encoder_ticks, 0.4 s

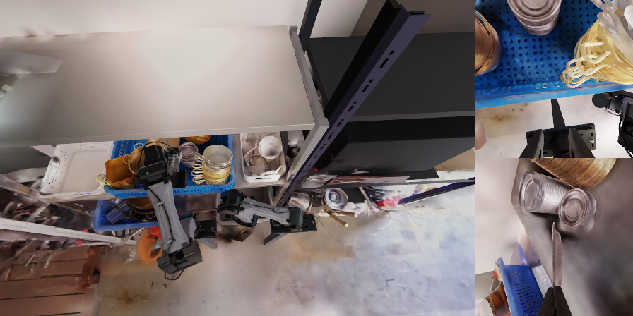R joints 74 170 46 71 42 116, 189 31 -225, 76 22 -61, -47 -45 -76, 2. L joints 17 55 70 -88 12 21, 163 249 233, 31 -10 -94, -10 -99 7, 25. Camera -148 40 1003, 46 -3 -89, -6 -100 0
2888,3988,2572,2851,2525,3367,2,2247,2679,2840,1050,2183,2291,25

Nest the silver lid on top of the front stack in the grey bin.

2864,4215,2784,2984,2658,3374,1,2247,2679,2840,1050,2183,2291,26
